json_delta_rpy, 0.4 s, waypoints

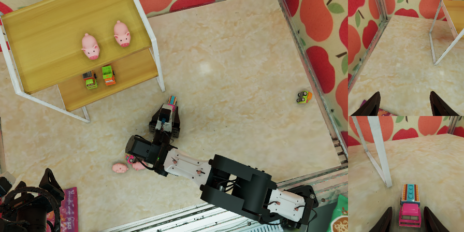R 398 -32 17, 84 -46 -27, -48 -88 0, 46. L 278 352 182, 81 14 -57, 18 -98 0, 70. Camera 235 -2 769, 18 -5 -98, -27 -96 0

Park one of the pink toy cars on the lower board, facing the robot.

{"right": {"position": {"x": -1.1, "y": -4.8, "z": 5.5}, "rotation": {"roll": -1.0, "pitch": -0.4, "yaw": -0.6}}, "left": {"position": {"x": 0.0, "y": 0.1, "z": 0.0}, "rotation": {"roll": 0.0, "pitch": 0.1, "yaw": -0.1}}}
